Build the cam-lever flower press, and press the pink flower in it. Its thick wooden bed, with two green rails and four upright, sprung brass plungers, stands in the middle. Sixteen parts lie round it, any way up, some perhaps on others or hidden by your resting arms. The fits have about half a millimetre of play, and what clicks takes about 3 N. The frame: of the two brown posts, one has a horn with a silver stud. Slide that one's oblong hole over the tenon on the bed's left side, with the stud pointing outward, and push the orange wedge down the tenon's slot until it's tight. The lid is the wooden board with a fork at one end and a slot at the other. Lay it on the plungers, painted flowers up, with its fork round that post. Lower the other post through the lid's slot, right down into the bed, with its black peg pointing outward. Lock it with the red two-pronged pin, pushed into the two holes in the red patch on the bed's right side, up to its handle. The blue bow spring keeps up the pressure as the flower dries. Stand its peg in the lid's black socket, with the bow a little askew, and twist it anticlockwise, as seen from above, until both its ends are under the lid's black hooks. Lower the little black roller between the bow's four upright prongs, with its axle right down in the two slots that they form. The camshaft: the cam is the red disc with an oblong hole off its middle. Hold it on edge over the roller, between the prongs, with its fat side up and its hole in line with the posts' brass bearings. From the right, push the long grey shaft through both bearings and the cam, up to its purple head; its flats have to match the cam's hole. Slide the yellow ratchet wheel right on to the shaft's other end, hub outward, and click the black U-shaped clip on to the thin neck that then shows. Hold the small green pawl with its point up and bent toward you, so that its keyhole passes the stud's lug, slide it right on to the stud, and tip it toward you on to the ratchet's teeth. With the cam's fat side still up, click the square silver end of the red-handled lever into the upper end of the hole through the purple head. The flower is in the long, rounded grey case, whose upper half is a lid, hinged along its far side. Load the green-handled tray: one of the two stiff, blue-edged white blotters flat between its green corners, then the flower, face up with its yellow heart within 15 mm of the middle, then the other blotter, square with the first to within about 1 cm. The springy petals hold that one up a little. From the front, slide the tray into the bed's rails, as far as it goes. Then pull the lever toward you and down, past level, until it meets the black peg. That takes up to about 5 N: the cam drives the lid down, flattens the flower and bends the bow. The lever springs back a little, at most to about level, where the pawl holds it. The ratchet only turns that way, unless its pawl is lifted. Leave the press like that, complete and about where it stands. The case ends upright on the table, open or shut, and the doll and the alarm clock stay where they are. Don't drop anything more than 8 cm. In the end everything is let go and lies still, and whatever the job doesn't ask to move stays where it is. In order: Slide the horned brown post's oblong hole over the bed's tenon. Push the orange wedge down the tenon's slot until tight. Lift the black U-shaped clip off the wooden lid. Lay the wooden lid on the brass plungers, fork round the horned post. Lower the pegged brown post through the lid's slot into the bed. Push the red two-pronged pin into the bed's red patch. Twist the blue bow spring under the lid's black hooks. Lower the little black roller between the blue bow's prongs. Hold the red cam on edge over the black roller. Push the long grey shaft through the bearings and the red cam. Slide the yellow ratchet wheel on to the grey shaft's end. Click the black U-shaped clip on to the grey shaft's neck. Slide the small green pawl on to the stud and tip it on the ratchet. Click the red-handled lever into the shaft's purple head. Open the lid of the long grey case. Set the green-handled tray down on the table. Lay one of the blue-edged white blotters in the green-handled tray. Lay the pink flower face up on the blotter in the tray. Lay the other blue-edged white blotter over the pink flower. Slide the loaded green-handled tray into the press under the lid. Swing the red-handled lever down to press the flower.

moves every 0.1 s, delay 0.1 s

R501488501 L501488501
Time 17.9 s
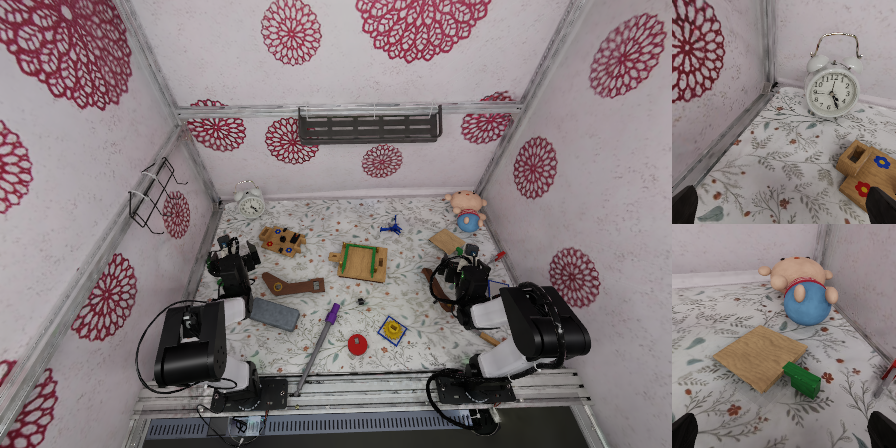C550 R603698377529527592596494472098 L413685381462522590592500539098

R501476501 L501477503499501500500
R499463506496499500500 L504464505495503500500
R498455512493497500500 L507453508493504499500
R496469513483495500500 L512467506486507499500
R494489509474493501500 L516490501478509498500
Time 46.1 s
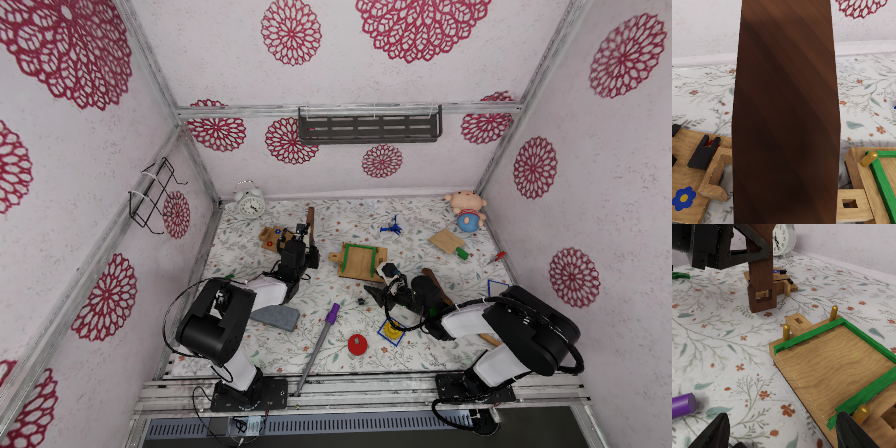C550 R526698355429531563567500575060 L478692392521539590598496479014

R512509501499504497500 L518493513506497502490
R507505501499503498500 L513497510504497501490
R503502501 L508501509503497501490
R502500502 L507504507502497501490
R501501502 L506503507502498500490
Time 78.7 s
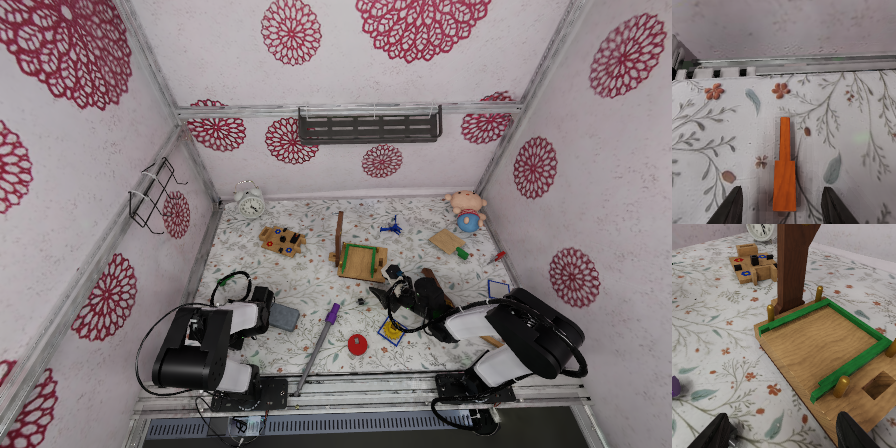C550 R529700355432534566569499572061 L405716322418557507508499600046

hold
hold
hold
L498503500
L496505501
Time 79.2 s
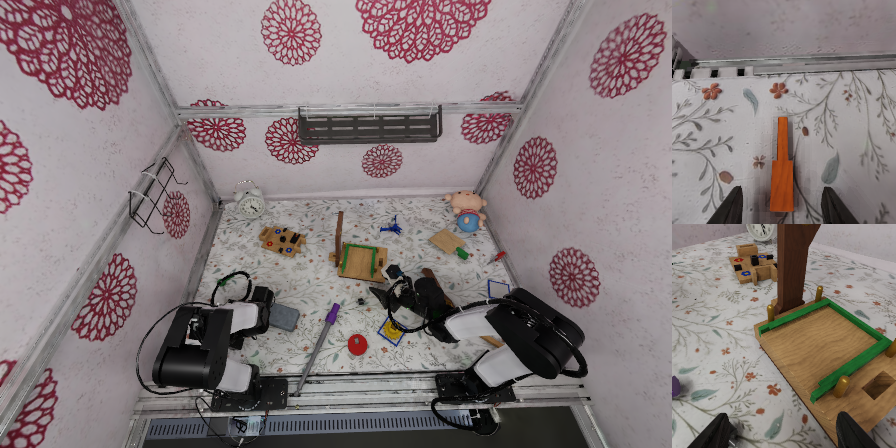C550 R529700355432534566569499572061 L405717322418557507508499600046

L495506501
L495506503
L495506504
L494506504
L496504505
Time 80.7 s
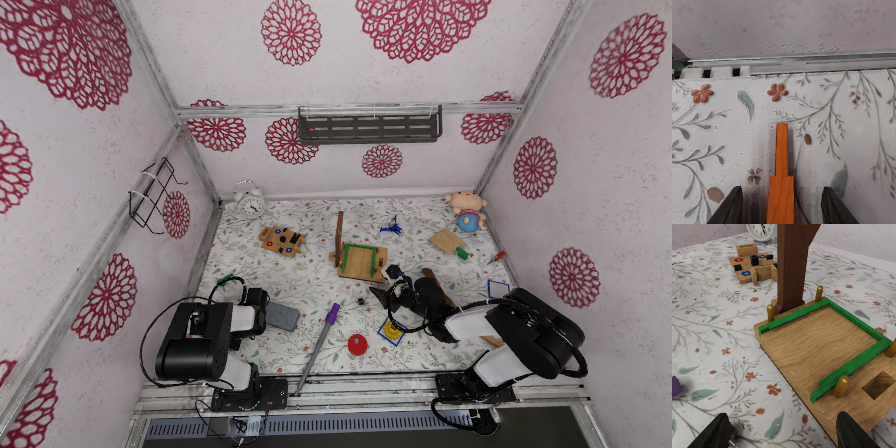C550 R529700355432534566569499572061 L402720322418557507508499600026

L501500500499500500475
L501500500500500500488
L501500501500500500488
L501500500499500500488
hold
hold
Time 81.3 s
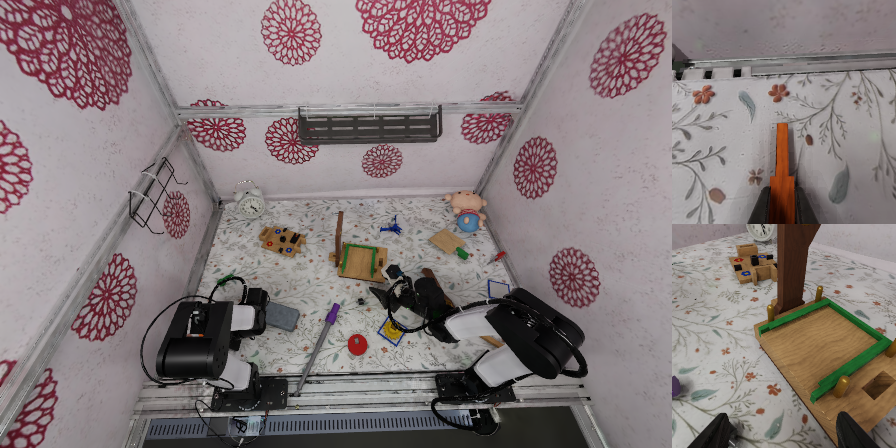C550 R529700355432534566569499572061 L402720322418556506508500600014

hold
hold
hold
hold
L500500502
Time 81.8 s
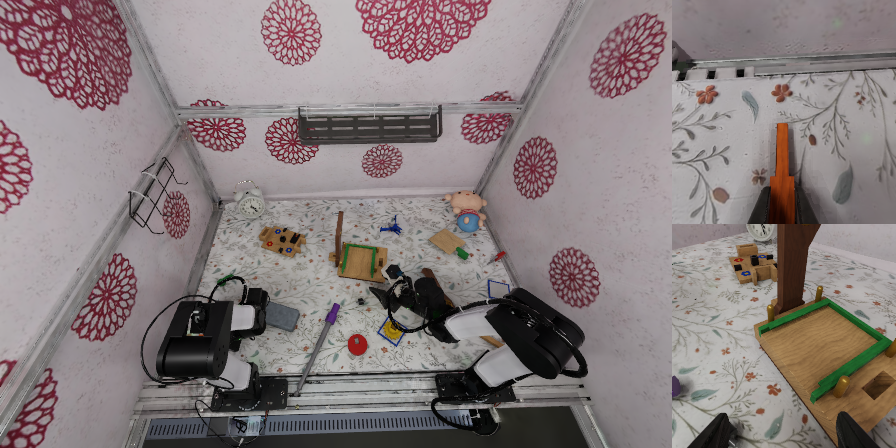C550 R529700355432534566569499572061 L402720322418556506507501600014

hold
L500500502
L500500502
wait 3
L502488504501501499490
L503476505
L510473517502502494490
L516478524501502489490
L517488521498502487490
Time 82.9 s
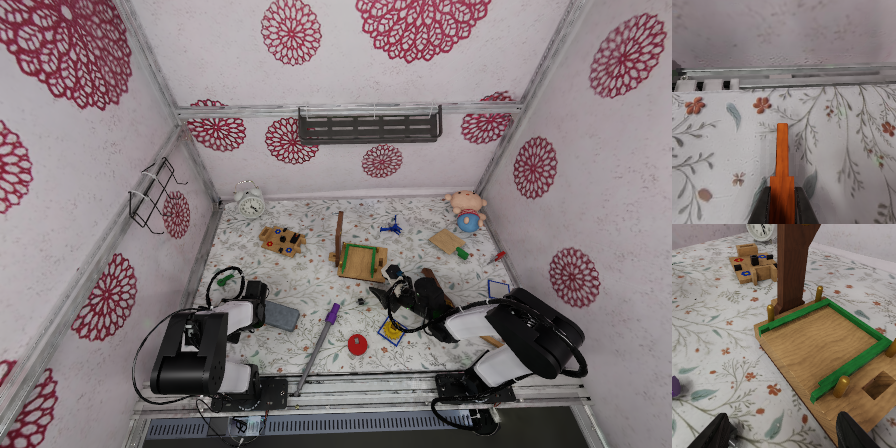C550 R529700355432534566569499572061 L404712329420558511509494599014

L521495520497502485490
L524499521496502484490
L528499526497503482490
L521501517498501487490
L522499515499501486490
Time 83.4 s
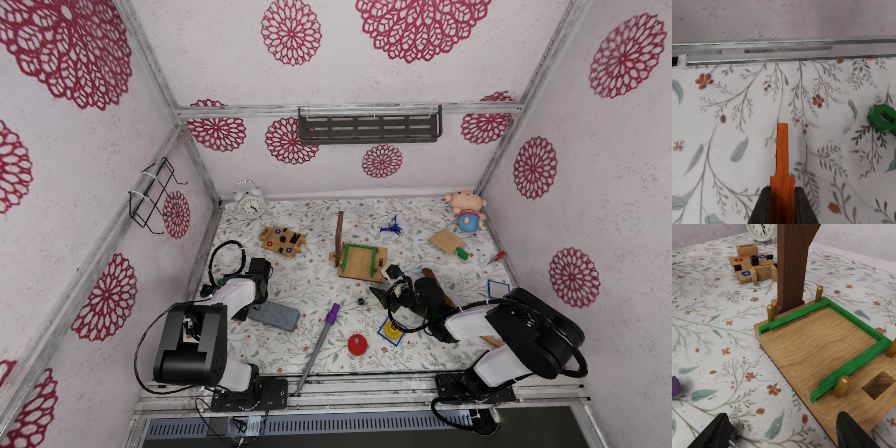C550 R529700355432534566569499572061 L411708343431571515512491599014

L525499516498501485490
L530495525499502483490
L524497518499501487490
L525497515498501486490
L528497514497502485490
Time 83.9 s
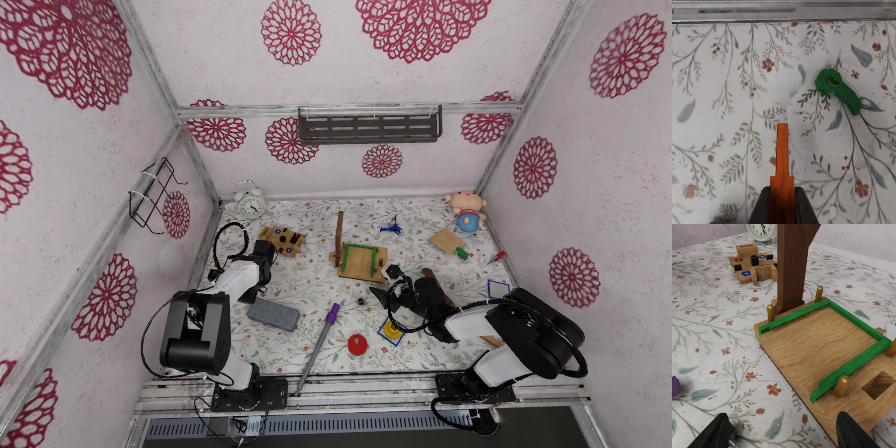C550 R529700355432534566569499572061 L419706352443581517513488598014

L533493522498502483490
L526495515499502486490
L527495512498501486490
L530495511497501485490
L537491519498502483490
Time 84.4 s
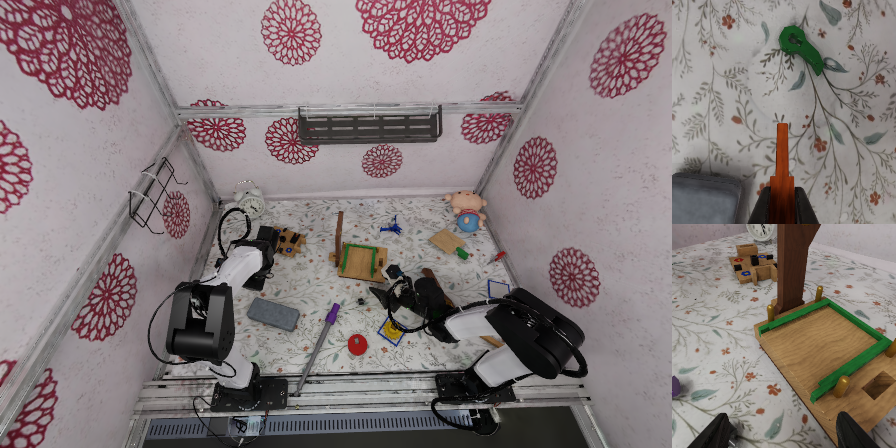C550 R529700355432534566569499572061 L429702361458588519513485598014

L541488521498502481490
L541488517497502481490
L542487515496502480490
L543487511496503480490
L544487510495503480490
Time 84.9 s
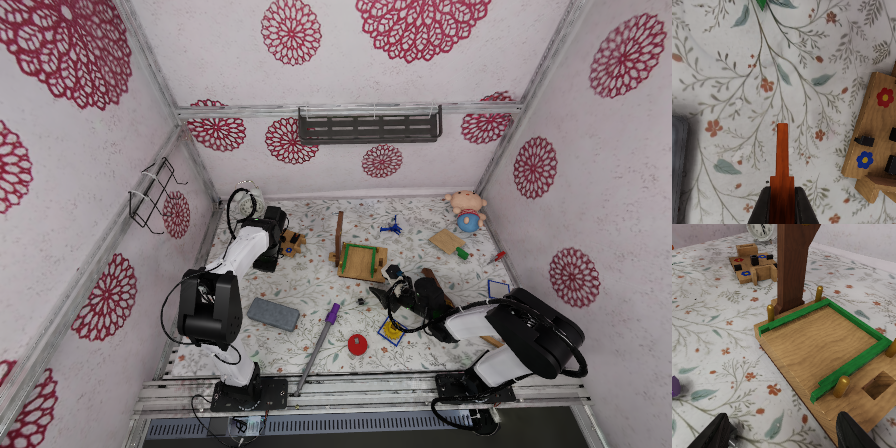C550 R529700355432534566569499572061 L443695373478595523514480597014

L544486509495503480490
L545486509494503480490
L546486507493503480490
L544487505493503480490
L546489503492504480490
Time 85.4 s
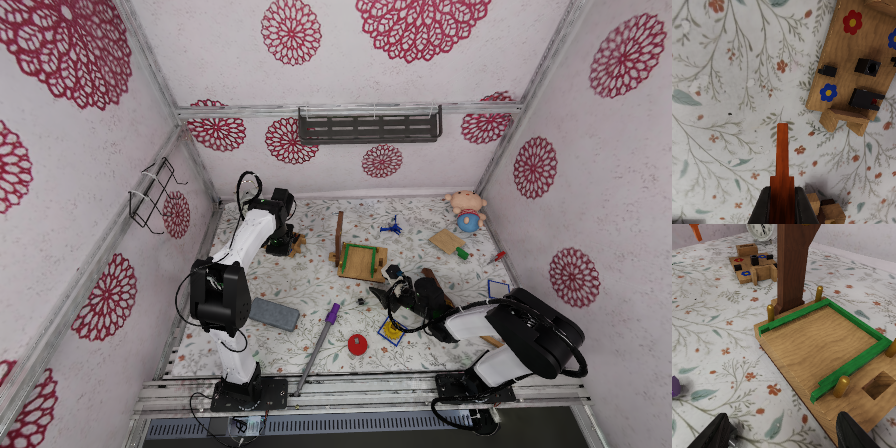C550 R529700355432534566569499572061 L459688381500598522514479597014

L547489502491504479490
L543491501492504481490
L544494502490504480490
L546496502488504478490
L539498501489503481490
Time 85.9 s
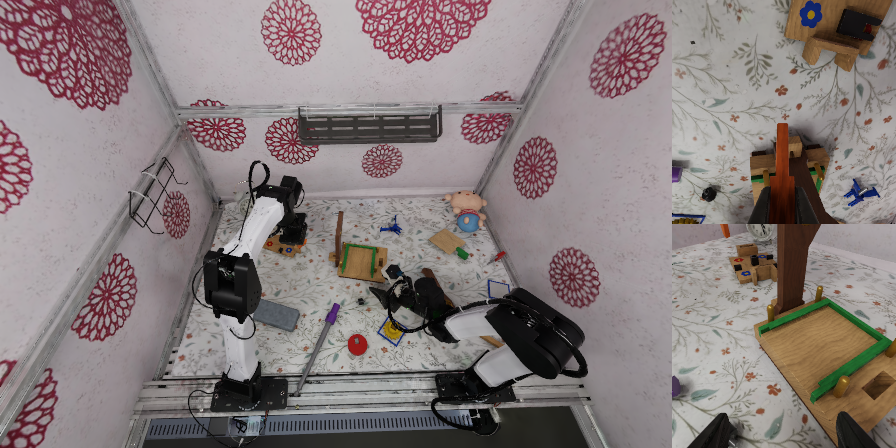C550 R529700355432534566569499572061 L474684386522596515516481597014

L539507501487503481490
L540513501485504480490
L534511502488503483490
L531514500487503484490
L528512497488502485490
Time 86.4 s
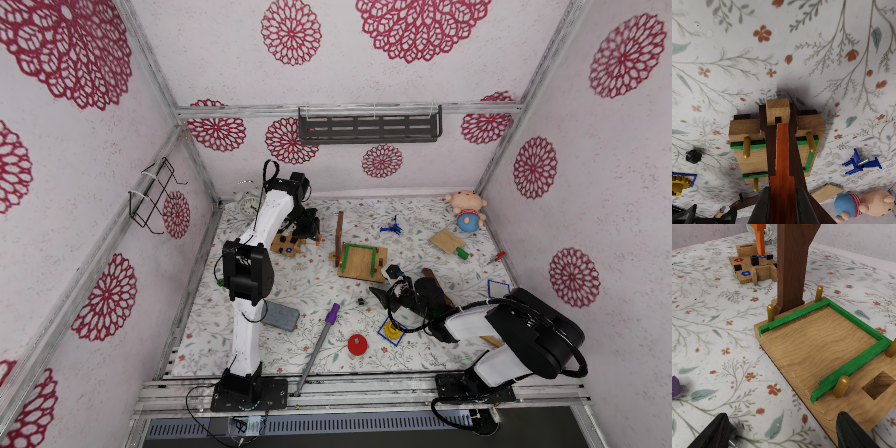C550 R529700355432534566569499572061 L485689390539592503517490598014

L527509499490502485490
L524511497491502487490
L522510495492502489490
L519507495493501491490
L516504496495501492490
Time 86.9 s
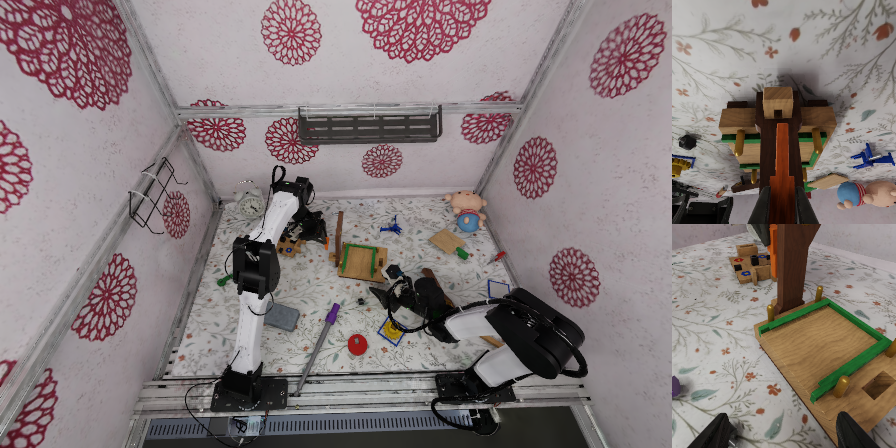C550 R529700355432534566569499572061 L491694391548587495518496598014

L515504497496501493490
L513505497497500494490
L513507497497500495490
L513509496496500495490
L512508495496500495490
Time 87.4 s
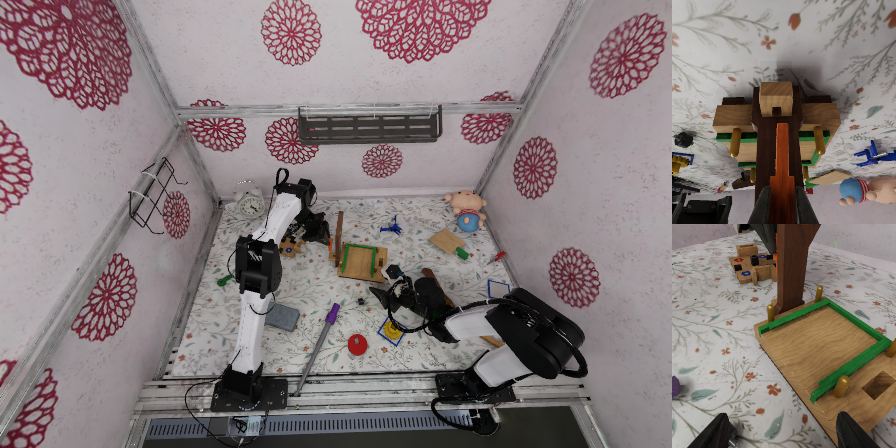C550 R529700355432534566569499572061 L493696391550586494519496598014

L510507495496499495490
L508506495495499496490
L507503496496499496490
L507501496496500496490
L507501496496500496490
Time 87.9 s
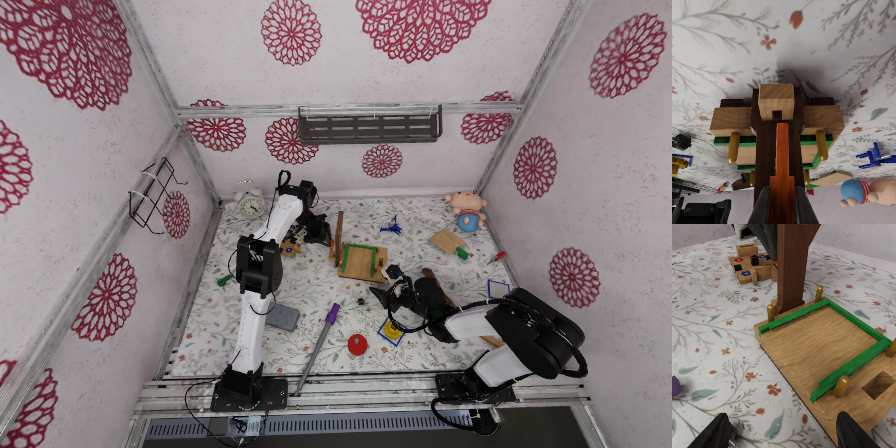C550 R529700355432534566569499572061 L494697391551586494518496598014

L506501497497500497490
L505500497498500498490
L503498498
L501498499
hold
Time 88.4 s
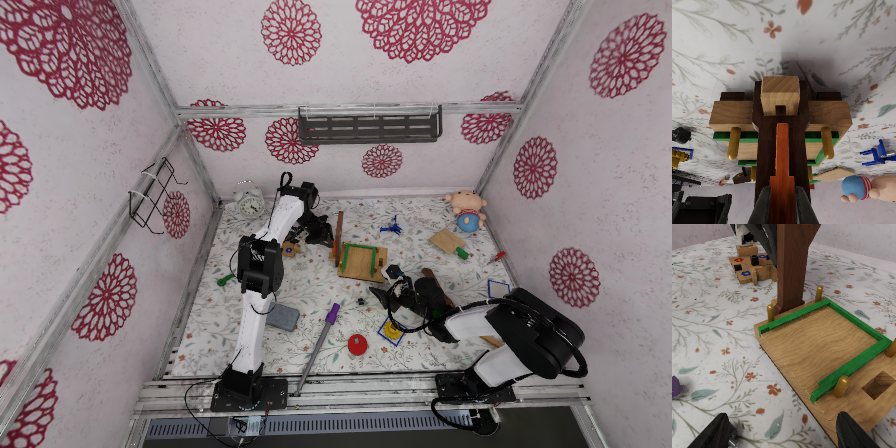C550 R529700355432534566569499572061 L496698390554584491518498598014

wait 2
L497501501499499500490
L496504501498498499490
L496507501
L498510500
L497511501
L497511501
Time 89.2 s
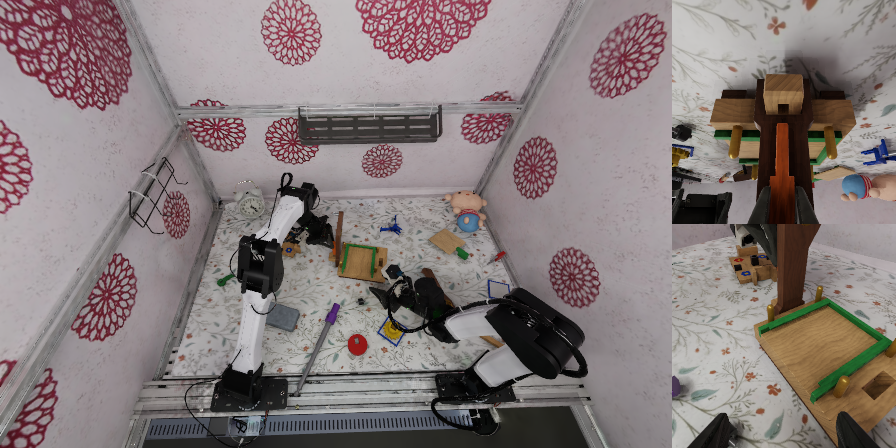C550 R529700355432534566569499572061 L496699389554583490518500598014

L498510502
L497512502
L498511502
L498511502
L498512501
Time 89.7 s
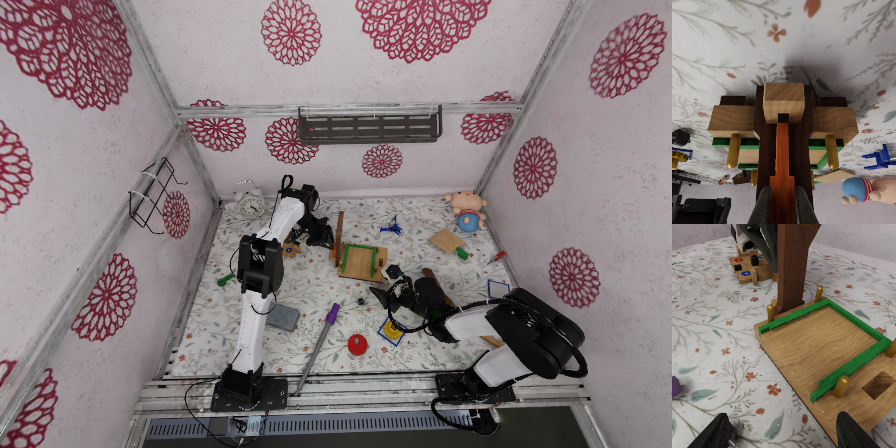C550 R529700355432534566569499572061 L496701390554583490518500598014

L497510501
L497508501
L498506501
L497506501
L497506501
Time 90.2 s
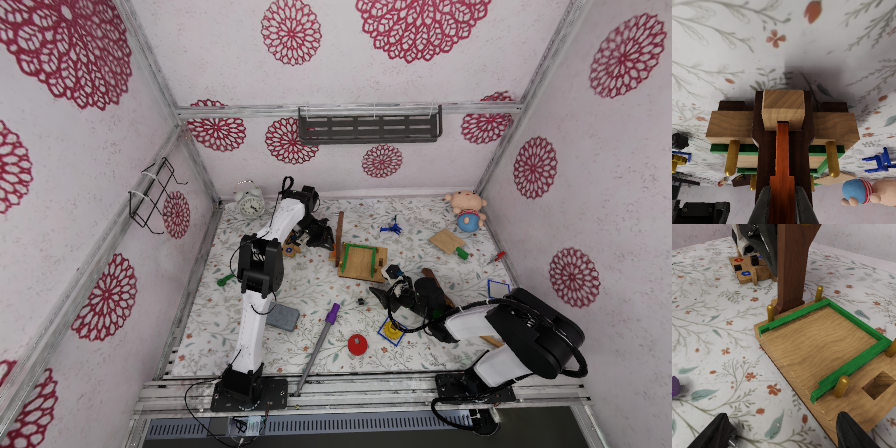C550 R529700355432534566569499572061 L496702390554583490518500598014

L497505501
L498504501
L498503501
L498502500
L498502500
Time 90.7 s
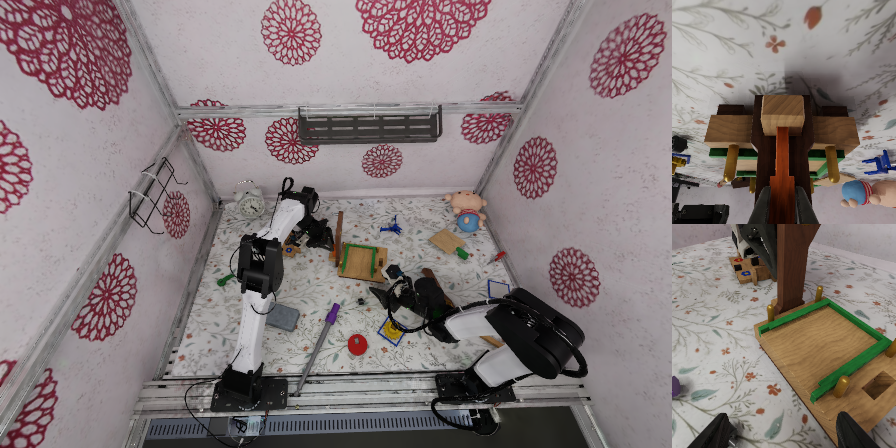C550 R529700355432534566569499572061 L496703390554583490517500598014

hold
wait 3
L500502500
L500505500
L500506500
L501508500
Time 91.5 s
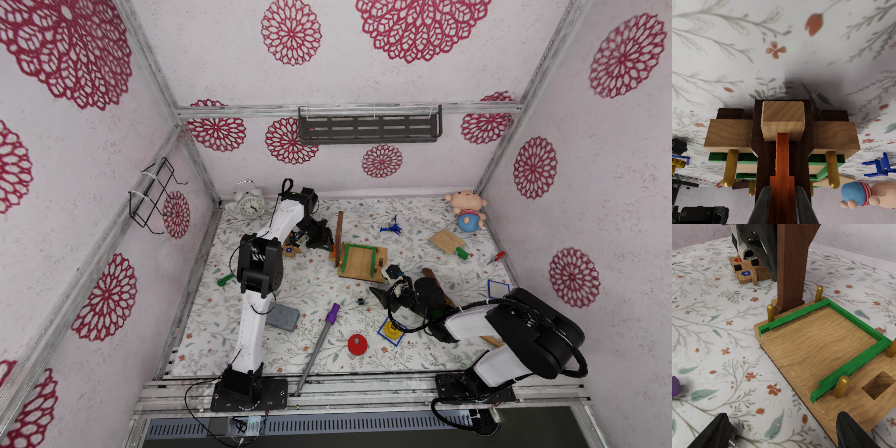C550 R529700355432534566569499572061 L496704390555583490517500599014

L502508499
L503509499500501500490
L503509499
L503509499
L503510499
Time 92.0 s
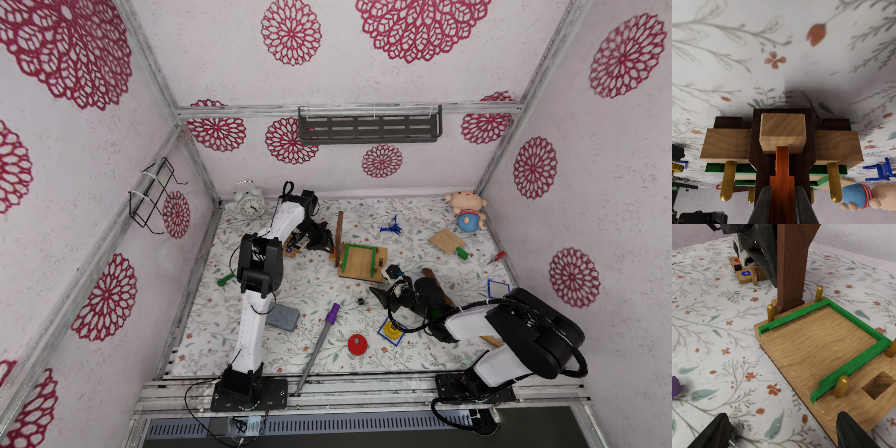C550 R530700355432534566569499572061 L496707390555583490517500599014

L502511498500501502490
L501512497
L501511497499501503490
L499512497498501504490
L498513496498501505490
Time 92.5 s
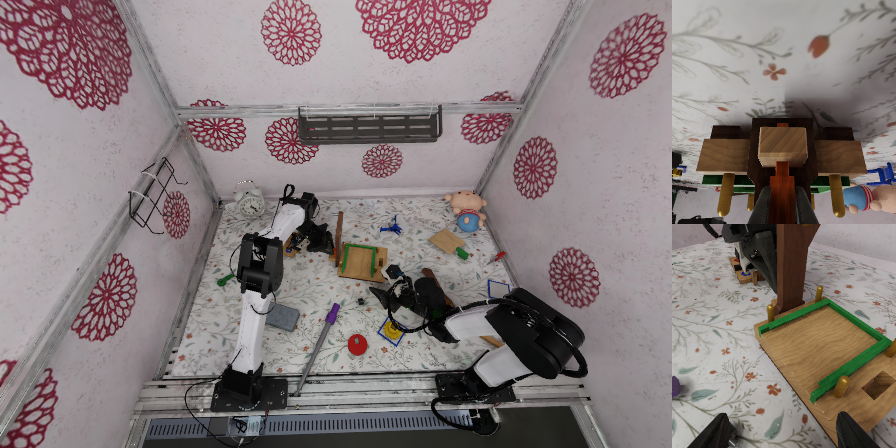C550 R530700355432534566569499572061 L496709390556582490517500599014

L498514496497501505490
L497516495497501506490
L496519494496501506490
L495520494496501507490
L494522493496501507490
L494525492495501508490
L494526491495501508490
L493528491494501508490
L492531490493501509490
L491532490493501510490
L492532490493501510490
L491532490493501509490
L491532490494501509490
L491532490494501509490
L492532489494501509490
L492532489493501509490
L492532489493501509490
L491532490494501510490
L491528492494500508490
L490523494495500507490
L492519495496500506490
L495515495497500504490
L496511497497500503490
L497507498498500502490
L498503499499500501490
L499499501500500500490
L499499501500500500526
L499499501500500500526
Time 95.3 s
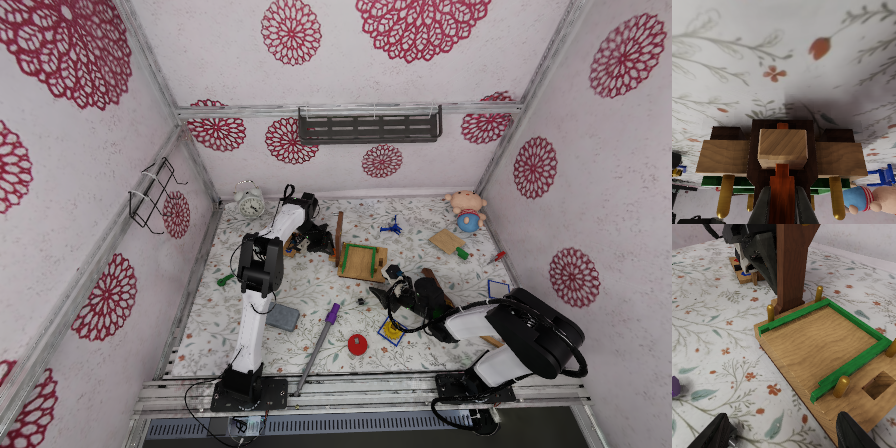C550 R530700355432534566569499572061 L496709390556582490517500599018

L499499501500500500520
hold
hold
hold
L495491501
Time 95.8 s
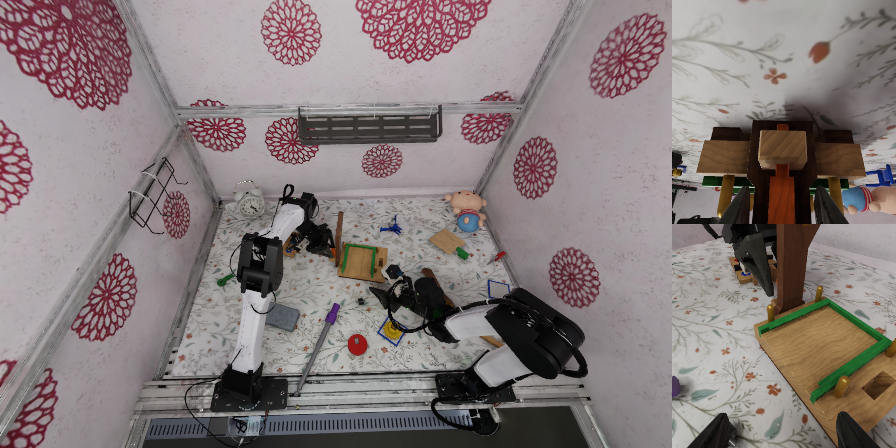C550 R530700355432534566569499572061 L496709390556582490517501599038

L489483502
L484477503
L481474502
L487483498
L494493495
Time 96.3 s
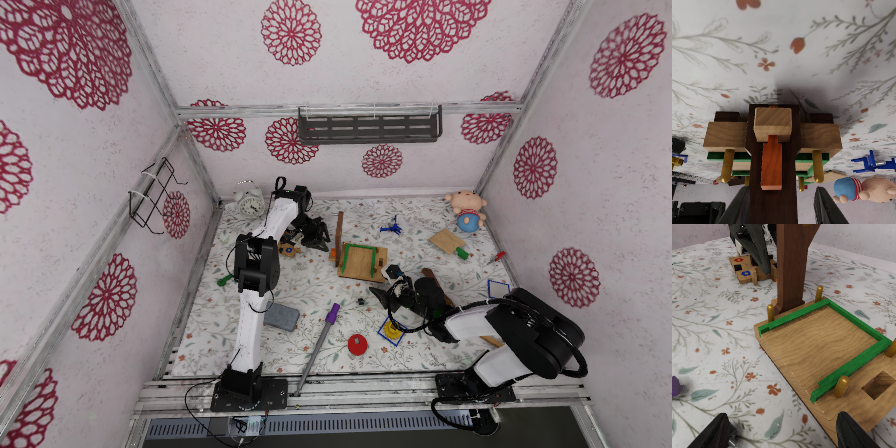C550 R530700355432534566569499572061 L490700393556582493515498599038

L498502495501505501506
L498503499505508502506
L495505505510513503500
L491506509514516504500
L488508512518519506500
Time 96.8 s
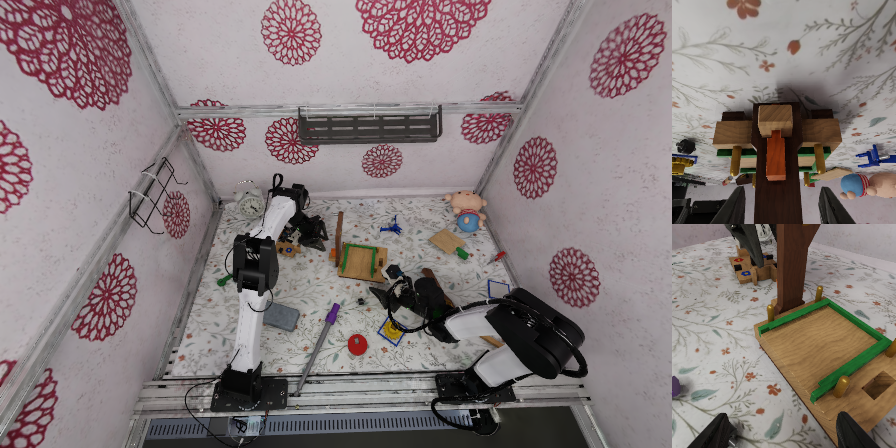C550 R530700355432534566569499572061 L490701393555583492524493597043

L485508513519520507500
L484508516520522508500
L484508518521522508500
L484508519521523508500
L483508517521523509500
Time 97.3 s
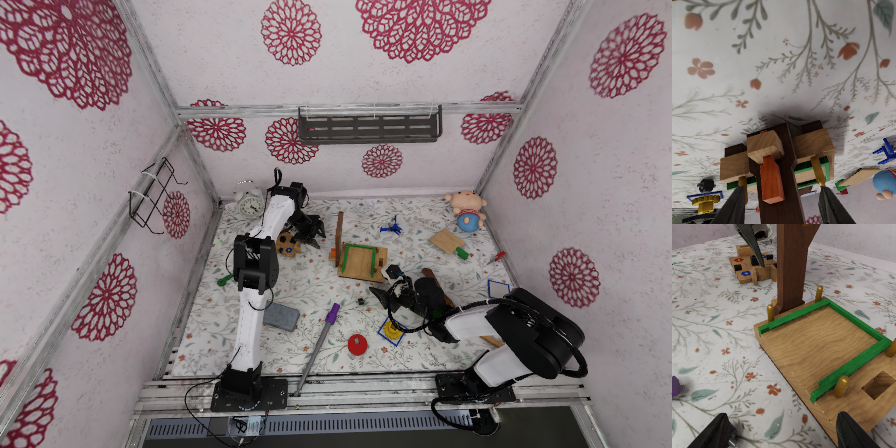C550 R530700355432534566569499572061 L485703397549587497546477585043

L483507519521524509500
L483507520521524510500
L483506521520524510500
L483506521520524511500
L482505520520524511500
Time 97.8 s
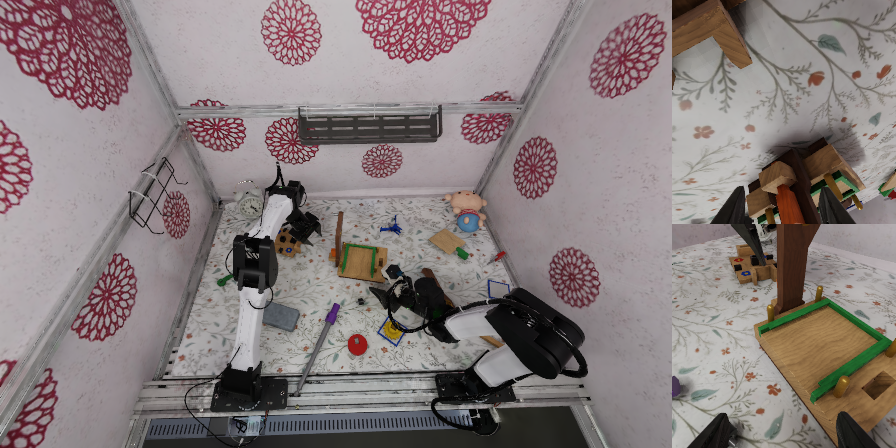C550 R530700355432534566569499572061 L480705402542591503569466564043

L481505520519524512500
L481504521519525512500
L481504522519525513500
L481504522519525513500
L481503522518525513500
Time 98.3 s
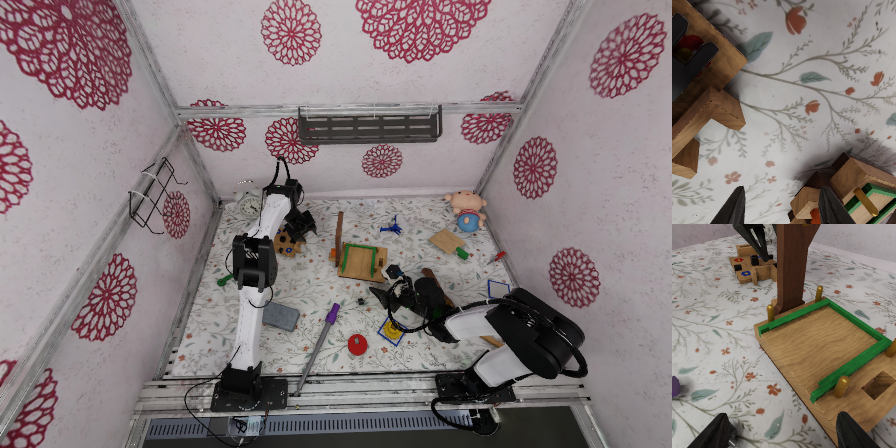C550 R530700355432534566569499572061 L474707406533594508587466536043

L481502522518525513500
L481502523517525514500
L481501523517525515500
L481501523516525515500
L480500522516525515500
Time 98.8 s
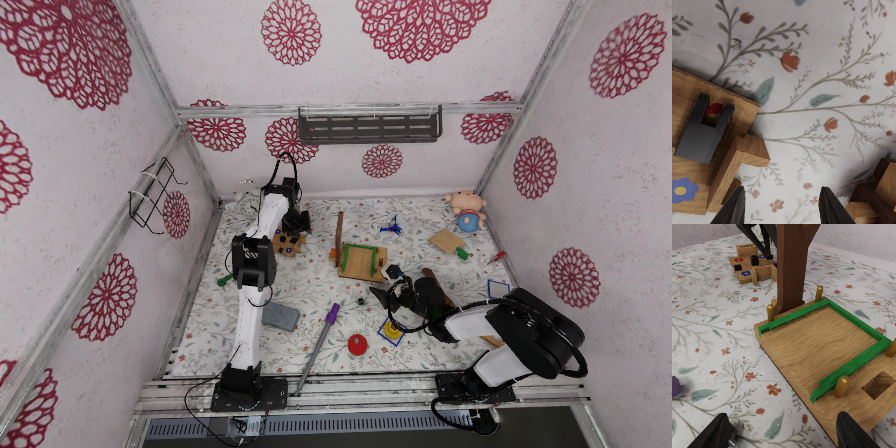C550 R530700355432534566569499572061 L468708411525596514597474504043

L480499522515524515500
L484498520513519512500
L486498518511516511500
L488498518510515510500
L489498517510514510500
